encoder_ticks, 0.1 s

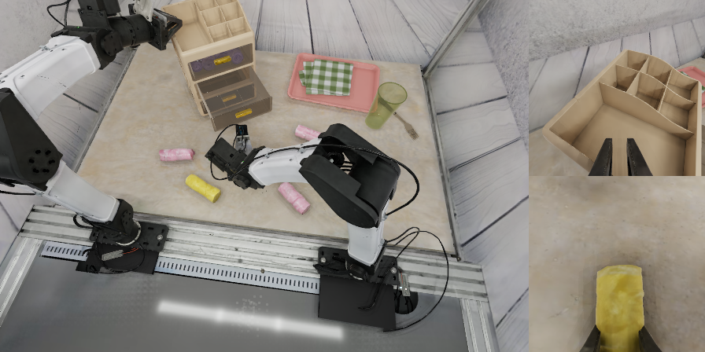R joints 64 112 60 -14 29 43, 255 27 17, 59 12 -79, 23 -97 2, 27. L joints 0 92 76 -7 26 12, 486 230 291, 83 -44 -35, -48 -88 -2, 13. Camera -102 -77 708, 42 6 -91, 14 -99 0
2773,3317,2733,1894,2375,2538,27,2049,3097,2913,1963,2343,2186,13

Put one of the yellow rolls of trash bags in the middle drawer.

2775,3313,2729,1888,2363,2533,20,2048,3107,2902,1947,2332,2180,12
